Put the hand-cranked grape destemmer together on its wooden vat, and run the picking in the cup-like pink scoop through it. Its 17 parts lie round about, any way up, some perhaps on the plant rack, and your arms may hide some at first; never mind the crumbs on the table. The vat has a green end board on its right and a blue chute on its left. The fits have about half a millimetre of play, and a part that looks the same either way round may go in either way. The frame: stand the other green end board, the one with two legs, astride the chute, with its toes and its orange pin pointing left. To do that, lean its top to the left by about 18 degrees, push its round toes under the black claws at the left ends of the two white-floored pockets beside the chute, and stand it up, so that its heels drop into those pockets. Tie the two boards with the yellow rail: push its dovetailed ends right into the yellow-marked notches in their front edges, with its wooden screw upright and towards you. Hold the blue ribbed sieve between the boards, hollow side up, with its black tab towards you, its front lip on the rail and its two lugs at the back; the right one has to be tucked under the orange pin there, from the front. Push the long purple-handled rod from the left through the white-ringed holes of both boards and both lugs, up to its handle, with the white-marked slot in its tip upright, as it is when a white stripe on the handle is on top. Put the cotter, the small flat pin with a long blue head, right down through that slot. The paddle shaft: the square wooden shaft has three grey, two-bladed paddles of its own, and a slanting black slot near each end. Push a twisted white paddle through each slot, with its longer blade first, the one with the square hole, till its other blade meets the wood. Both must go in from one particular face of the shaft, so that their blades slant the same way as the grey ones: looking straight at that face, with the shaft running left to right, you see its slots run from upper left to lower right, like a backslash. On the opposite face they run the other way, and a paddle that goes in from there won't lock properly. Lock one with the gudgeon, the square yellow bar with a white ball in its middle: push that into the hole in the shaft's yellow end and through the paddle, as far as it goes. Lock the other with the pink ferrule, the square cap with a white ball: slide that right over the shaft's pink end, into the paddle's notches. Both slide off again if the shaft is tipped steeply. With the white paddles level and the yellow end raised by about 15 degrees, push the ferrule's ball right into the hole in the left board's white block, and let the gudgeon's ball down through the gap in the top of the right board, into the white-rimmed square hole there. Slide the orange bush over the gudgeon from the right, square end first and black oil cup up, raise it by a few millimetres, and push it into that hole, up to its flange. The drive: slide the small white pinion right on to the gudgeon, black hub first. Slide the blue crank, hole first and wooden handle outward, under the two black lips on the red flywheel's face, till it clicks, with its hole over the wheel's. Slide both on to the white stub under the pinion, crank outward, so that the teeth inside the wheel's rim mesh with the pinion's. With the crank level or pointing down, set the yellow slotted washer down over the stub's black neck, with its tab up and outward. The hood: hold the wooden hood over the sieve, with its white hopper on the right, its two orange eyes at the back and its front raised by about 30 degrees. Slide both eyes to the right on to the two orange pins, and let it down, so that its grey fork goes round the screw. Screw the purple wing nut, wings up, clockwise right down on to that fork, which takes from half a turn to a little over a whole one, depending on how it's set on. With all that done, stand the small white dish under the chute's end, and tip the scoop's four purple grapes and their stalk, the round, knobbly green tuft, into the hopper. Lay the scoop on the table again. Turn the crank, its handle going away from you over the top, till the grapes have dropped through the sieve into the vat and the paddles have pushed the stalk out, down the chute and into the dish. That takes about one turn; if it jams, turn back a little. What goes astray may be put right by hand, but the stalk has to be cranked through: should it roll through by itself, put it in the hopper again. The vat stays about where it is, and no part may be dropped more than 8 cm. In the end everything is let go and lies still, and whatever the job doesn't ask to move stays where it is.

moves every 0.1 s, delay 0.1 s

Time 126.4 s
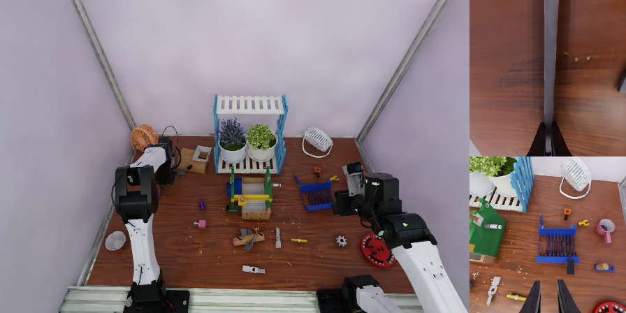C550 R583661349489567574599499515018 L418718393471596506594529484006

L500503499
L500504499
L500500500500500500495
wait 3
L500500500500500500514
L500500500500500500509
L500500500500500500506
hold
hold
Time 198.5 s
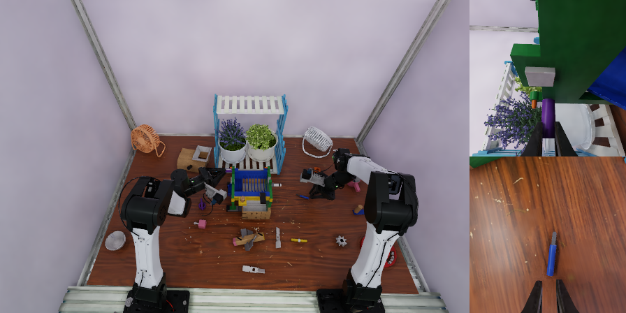C550 R577712376451587501527514595015 L491687388585499552503600498013

R500478514482544502500
R501477515482545501500
R501477515483546501500
R500477515483546501500
R500477516484546501500
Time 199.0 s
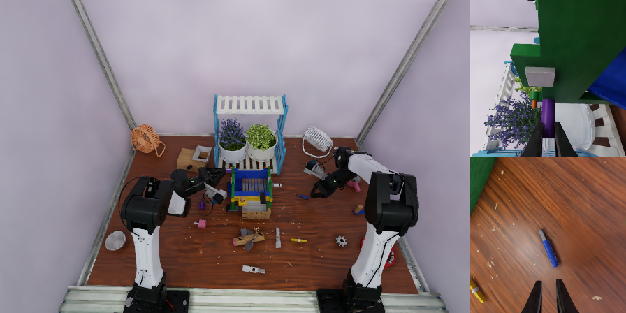C550 R578710375452588500569538561015 L491687388585499552503600498013

R500477517484546501500
R499479517484546501500
R499480516484546500500
R499482516485546500500
R499484517485546500500
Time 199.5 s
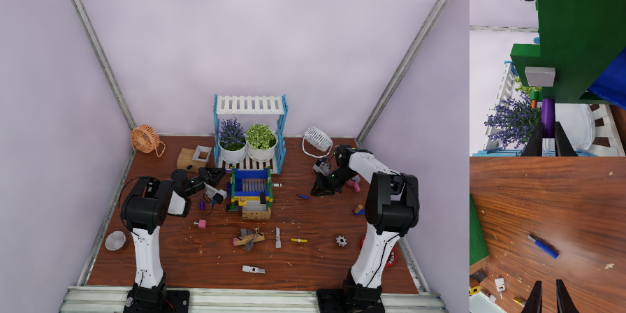C550 R579709374454589499589546502015 L491687388585499552503600498013

R499486518486546500500
R500488518486546500500
R500490518486546500500
R500492518486547499500
R500494518486547499505
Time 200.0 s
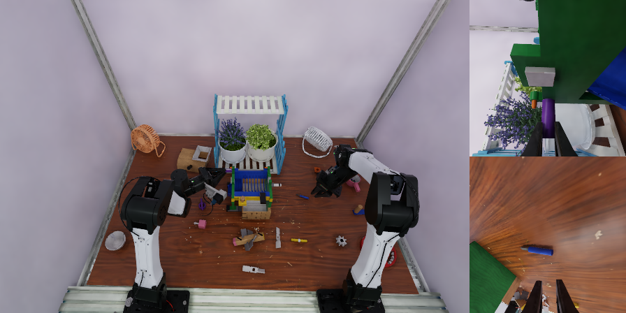C550 R580709373456590498574536443015 L491687388585499552503600498013

R500496518486547499505
R500498518487547499500
R500500517486547499500
R500501515486546499500
R500501515487544500500
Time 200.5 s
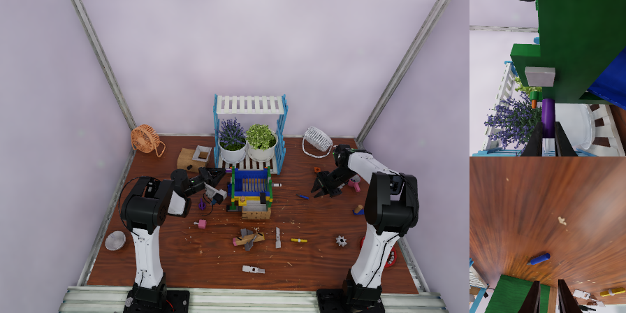C550 R580709373458591500532514406020 L491687388585499552503600498013

R500501515491536500500
R500501514494528499500
R499499515499518499500
R499498514502510499500
R499498514504505499500
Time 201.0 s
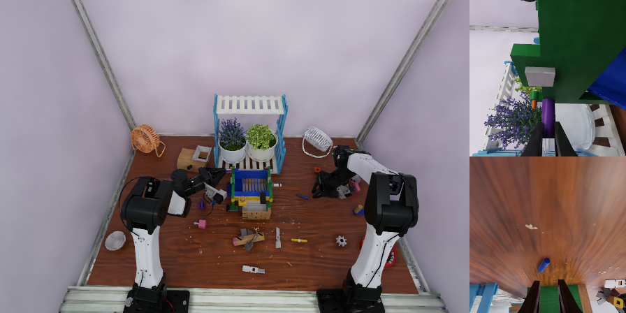C550 R579710373459591500496498400020 L491687388585499552503600498013

R499497514505502499500
R499497513505501500500
R499497513505501500500
R499497512505500500500
R499497510504500500500
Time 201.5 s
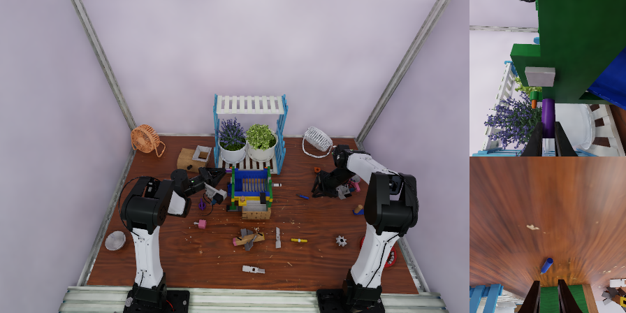C550 R579710374460591502492498400020 L491687388585499552503600498013

R500497508503500500500
R500497506
R500498504
hold
hold
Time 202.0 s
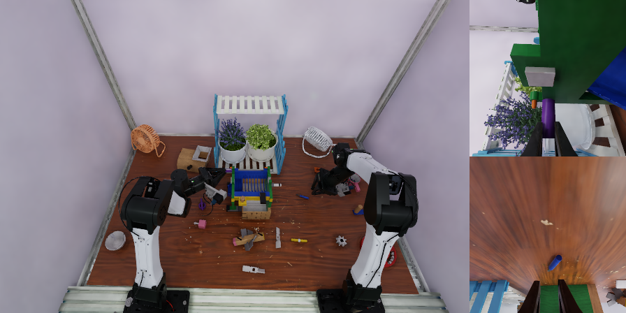C550 R579710376460591505492502400020 L491687388585499552503600498013

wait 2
R500501497500503500500
R500501495500507500500
R500501492500511499500
R500498489500515499500
R500493492502518498500
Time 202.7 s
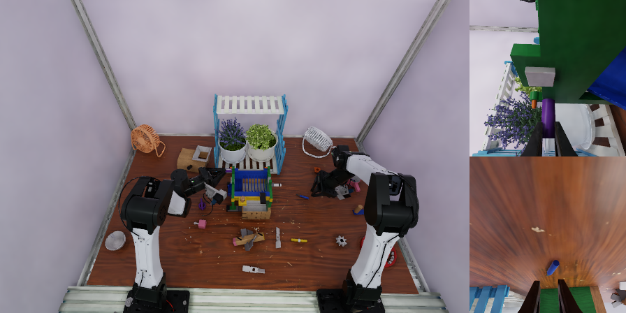C550 R579712375460591505487500401020 L491687388585499552503600498013

R500492496503514498500
R501494498502512498500
R502496498502511498500
R502498496501509499500
R502496496501506499500
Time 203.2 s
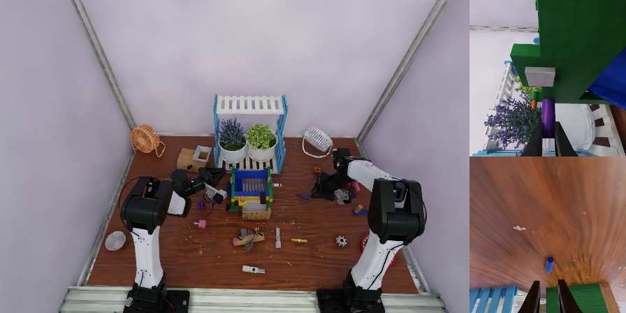C550 R578711373462592512470500405020 L491687388585499552503600498013

R501495499502503499500
R501496498
R501496498
R501496497
R501496497
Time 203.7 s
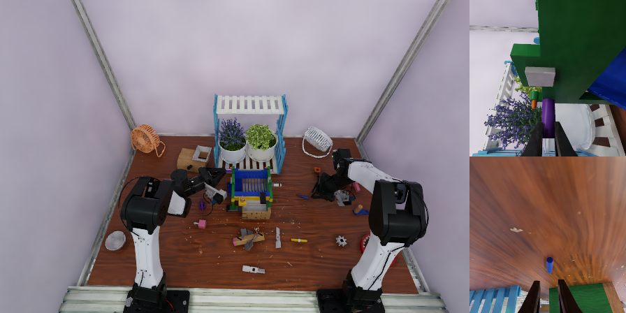C550 R578710373463592514466501406020 L491687388585499552503600498013

R501498498
hold
hold
hold
R498506501
R496511501
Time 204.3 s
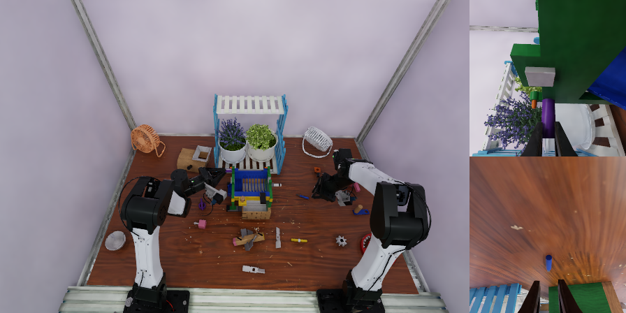C550 R578709372464592515466502406020 L491687388585499552503600498013

R494515502
R494517503
R495517503
R497516503
R498517501497501500500
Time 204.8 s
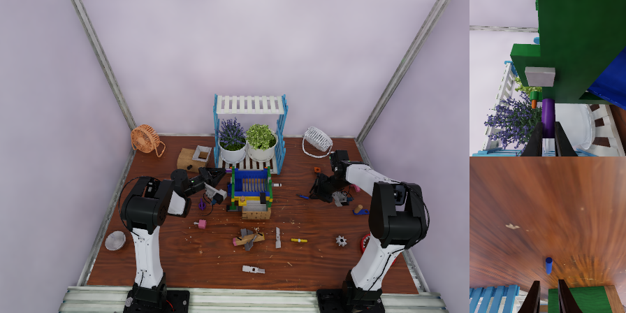C550 R576712373464592517467504406020 L491687388585499552502600498013

R498517501497501500500
R498518500497501500500
R498517500497501500500
R498516500
R499513499
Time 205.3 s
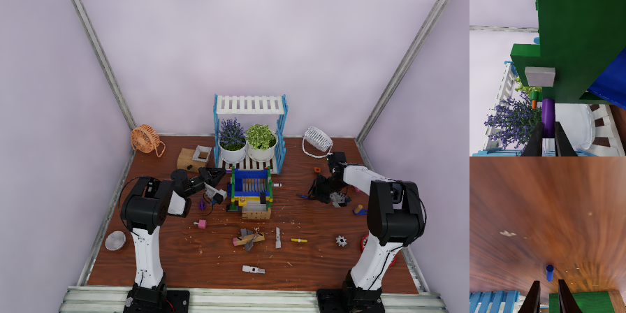C550 R575715374464592517466504406020 L491687388585499552502600498013

R499512498
R500511498497500500500
R500511498497500500500
R500511498497500500500
R500511498497500500500
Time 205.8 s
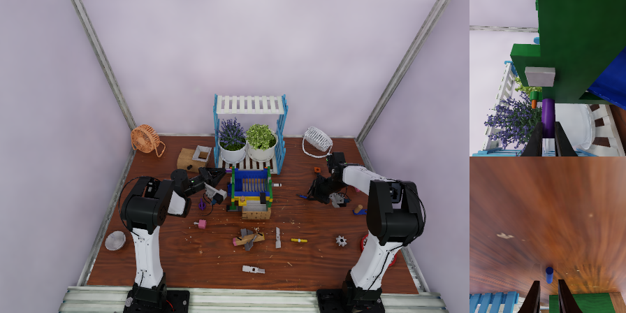C550 R575715374464592517466504406020 L491687388585499552502600498013

R500509498
R500505499
hold
hold
hold
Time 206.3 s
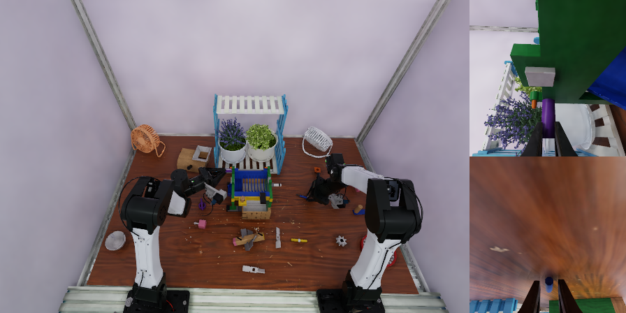C550 R575718373464592515466502406020 L491687388585499552503600498013

R500500500500500501480
R500500500500500501480
R500500500500500500494
R500500500500500500494
R500500500500500500494
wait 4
L500500500500500501515
L500500500500500501515
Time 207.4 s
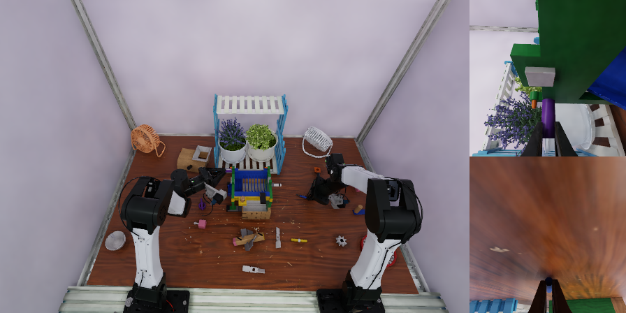C550 R575718373464592515466502406007 L491687388585499552502600498013

L500500500500499501512
L496501504499497501500
L494501505499496501500
L495501505499496501500
L496501504499497501500
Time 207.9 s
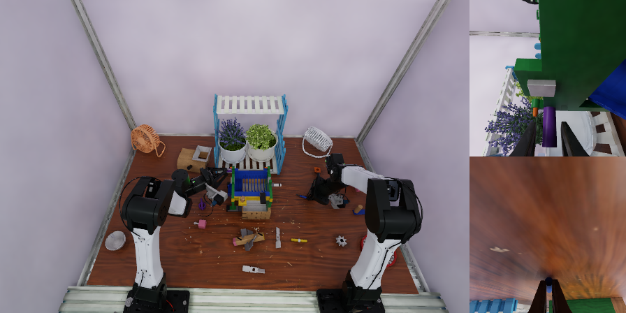C550 R575718373464592515466502406007 L493687387587499549503600498026

L497501503
L498501503
L498502502
L499501501
hold
